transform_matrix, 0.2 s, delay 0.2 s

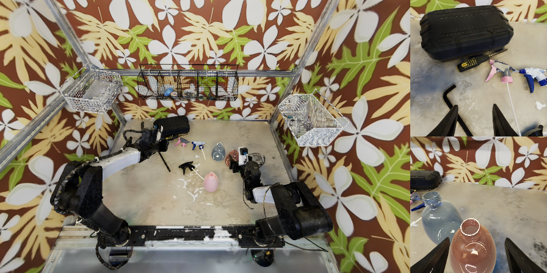R 365 -236 107, 94 17 -29, 18 -98 1, 73. L 450 186 112, 70 -15 -69, -12 -99 10, 45. Camera -48 -54 797, 62 -1 -78, 0 -100 1
right matrix: 0.282 0.180 0.942 0.365 0.061 -0.984 0.170 -0.236 0.958 0.010 -0.288 0.107; gripper: 0.073
left matrix: 0.702 -0.119 0.703 0.450 -0.014 -0.988 -0.153 0.186 0.712 0.097 -0.695 0.112; gripper: 0.045

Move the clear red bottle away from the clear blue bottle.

right matrix: 0.194 0.181 0.964 0.374 0.034 -0.983 0.178 -0.232 0.980 -0.002 -0.197 0.131; gripper: 0.072
left matrix: 0.907 -0.150 0.393 0.472 -0.073 -0.976 -0.204 0.139 0.415 0.156 -0.897 0.089
